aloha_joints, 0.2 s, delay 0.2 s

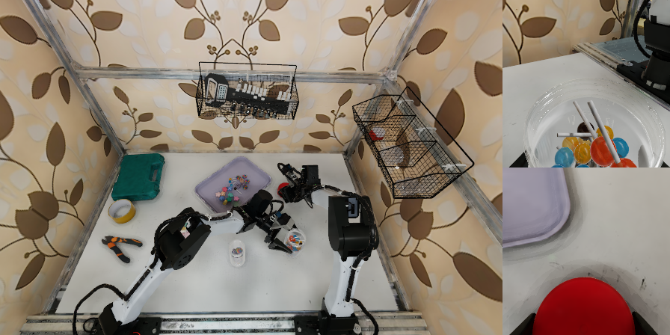R joints 1 120 73 -5 -20 -24, 504 -231 26, 57 37 -74, 54 -84 0, 67. L joints -49 145 100 12 72 29, 246 -222 76, -56 -82 -16, -83 56 4, 73. Camera -61 -50 850, 64 -3 -77, -1 -100 2
[-0.853, 2.527, 1.747, 0.210, 1.265, 0.503, 0.74, 0.021, 2.088, 1.275, -0.092, -0.349, -0.414, 0.68]

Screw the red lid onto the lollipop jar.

[-0.805, 2.250, 1.274, 0.622, 1.096, 0.297, 0.56, -0.075, 1.792, 1.329, -0.833, -0.581, -1.072, 0.52]
